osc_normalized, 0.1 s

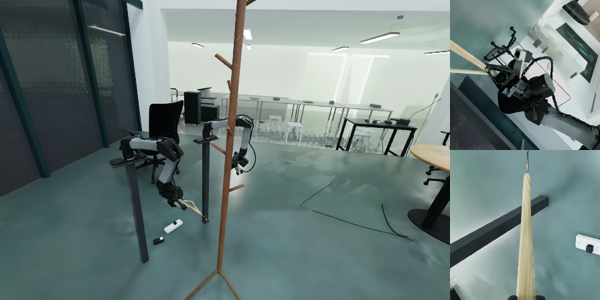R 223 -92 576, -7 65 -76, -8 -76 -65, 12. L 270 298 703, 24 -92 -32, 71 -6 70, 59. Camera 1148 -680 1417, -63 67 -38, 71 70 5

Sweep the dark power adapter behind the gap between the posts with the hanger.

[0.031, -0.061, 0.024, 0.032, 0.052, -0.090, 1.00, 0.000, 0.000, 0.000, 0.000, 0.000, 0.000, -0.29]
